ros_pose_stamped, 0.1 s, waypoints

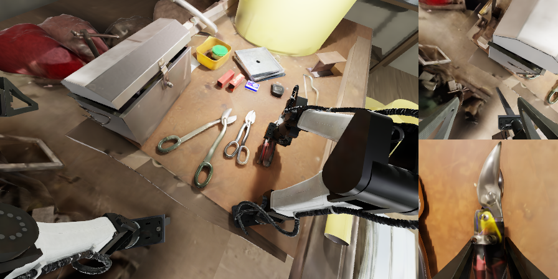R 287 -366 23, 21 -17 -96, -53 -85 3, 49. L 281 387 304, 46 -2 -89, -2 -100 1, 94. Camera 34 15 574, 44 -15 -89, -13 -99 10
right_pose: {position: {x: 0.2871, y: -0.3658, z: 0.0228}, orientation: {x: 0.953, y: -0.271, z: 0.126, w: 0.053}}
right_gripper: {position: 0.0491}
left_pose: {position: {x: 0.2811, y: 0.3873, z: 0.3041}, orientation: {x: 0.971, y: -0.008, z: 0.237, w: 0.008}}
left_gripper: {position: 0.0940}

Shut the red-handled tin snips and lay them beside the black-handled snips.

right_pose: {position: {x: 0.2955, y: -0.3644, z: 0.0145}, orientation: {x: 0.951, y: -0.274, z: 0.138, w: 0.031}}
right_gripper: {position: 0.0067}
left_pose: {position: {x: 0.2811, y: 0.3871, z: 0.3043}, orientation: {x: 0.971, y: -0.008, z: 0.238, w: 0.008}}
